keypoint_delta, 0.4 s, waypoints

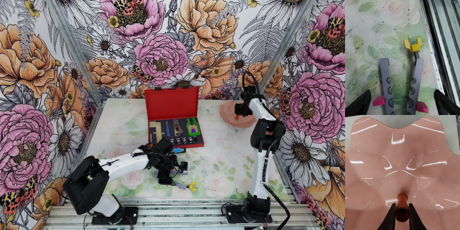R 446 807 708, 6 91 40, 99 0 -15, 19. L 19 803 300, 56 82 -10, -18 0 -98, 91. Camera 881, 1 76 65, 100 -1 0

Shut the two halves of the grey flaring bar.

R500496500519499501482499507 L500500500499500496501500505
